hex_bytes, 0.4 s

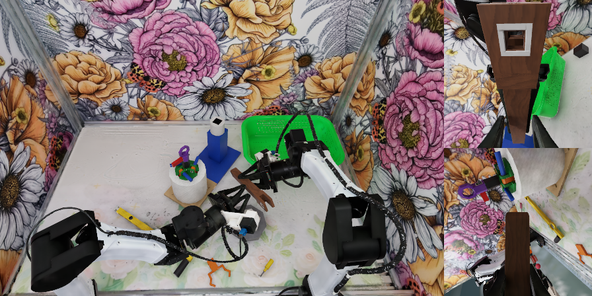R 66 667 447, -93 37 -3, 36 87 -32, 22. L 63 648 390, 74 -5 67, 35 88 -32, 31. Camera 876, 0 76 65, 100 0 0

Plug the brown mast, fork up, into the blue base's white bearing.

8017FA7FE800800800FFF80F7C787D83A7F27E2AA4
